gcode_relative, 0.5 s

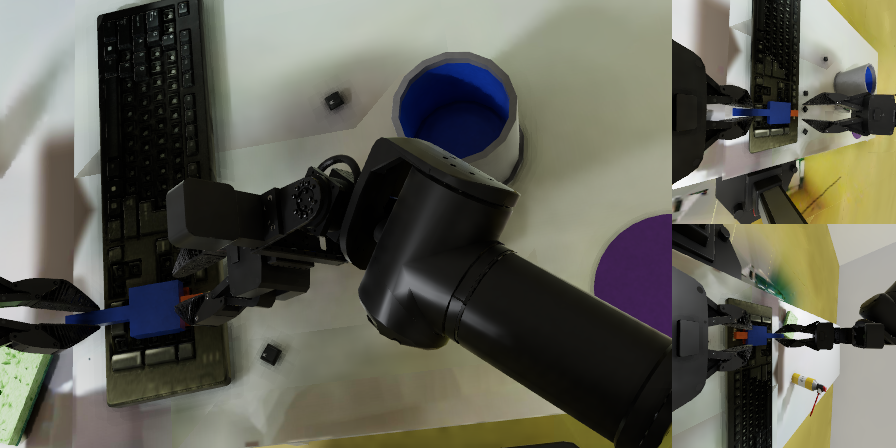R 335 90 76, -1 81 -58, 100 1 1, 30. L 330 213 39, 1 -62 -79, -100 -2 0, 15. Camera 117 -222 849, 31 18 -93, -9 -97 -22

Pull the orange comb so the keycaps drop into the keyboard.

T1 G91 G1 X-3.3 Y1.2 Z-42.2 A0.2 B0.3 C-0.3 S30.0
T2 G91 G1 X0.1 Y-0.2 Z0.4 A0.0 B0.0 C0.0 S0.0
